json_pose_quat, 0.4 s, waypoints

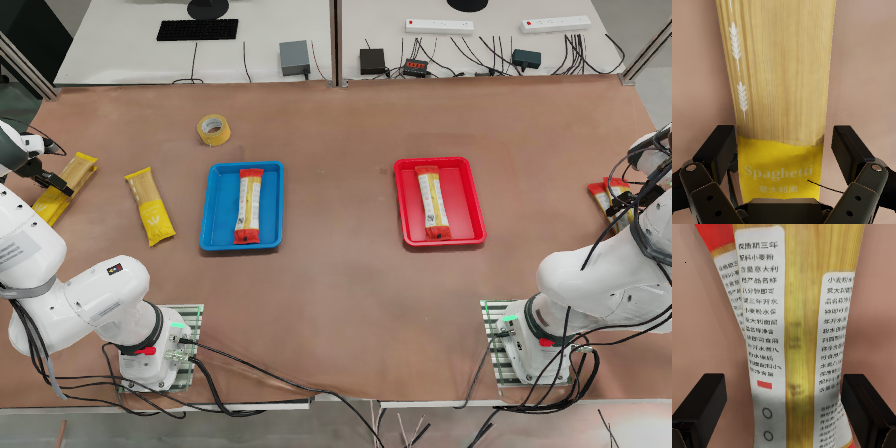R 322 -897 50, 0 1 -100, -14 -99 -1, 82. L 479 957 47, 0 0 -100, -37 -93 0, 82. Camera -184 5 1073, 44 1 -90, -2 -100 -2
{"right": {"position": [0.322, -0.897, 0.050], "rotation": [0.004, -0.998, 0.069, 0.000], "gripper": 0.082}, "left": {"position": [0.479, 0.957, 0.047], "rotation": [0.001, 0.982, -0.186, -0.001], "gripper": 0.082}}

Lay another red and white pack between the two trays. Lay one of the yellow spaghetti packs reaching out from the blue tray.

{"right": {"position": [0.323, -0.904, 0.039], "rotation": [-0.001, -0.998, 0.066, 0.001], "gripper": 0.083}, "left": {"position": [0.483, 0.962, 0.039], "rotation": [-0.003, 0.983, -0.184, 0.001], "gripper": 0.083}}
